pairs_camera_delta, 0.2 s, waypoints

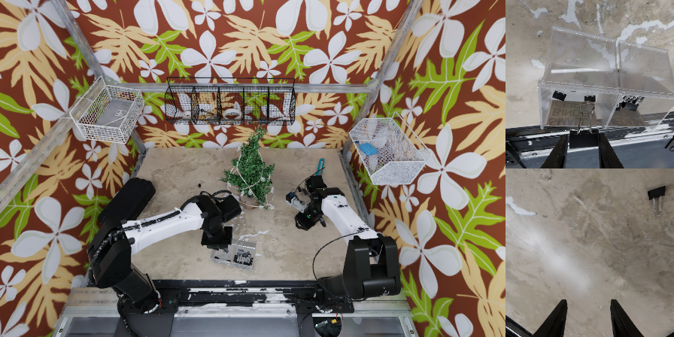R 198 218 860, -18 54 82, 73 -49 48, 41. L -113 292 788, 10 72 68, 99 -4 -10, 25. Camera 891, 0 -64 -77

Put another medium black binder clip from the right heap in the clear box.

R: position x=+9 y=-34 z=+21 rotation rx=+2.6 ry=-7.9 rz=-7.2 grip=+1 | L: position x=+38 y=+6 z=-18 rotation rx=-2.0 ry=+4.0 rz=+1.9 grip=-14
